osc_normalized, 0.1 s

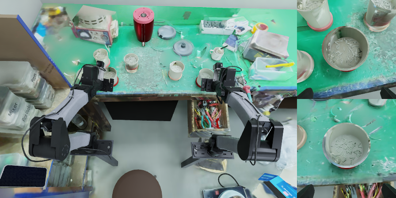R 342 -314 119, 69 -1 -73, -1 -100 0, 92. L 334 271 120, 69 -10 -72, -15 -99 -1, 92. Camera -166 27 892, 46 0 -89, 2 -100 1

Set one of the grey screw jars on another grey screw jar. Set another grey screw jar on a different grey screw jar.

[0.003, 0.001, 0.002, 0.000, 0.000, 0.000, -1.00, 0.000, 0.000, 0.000, 0.000, 0.000, 0.000, -1.00]
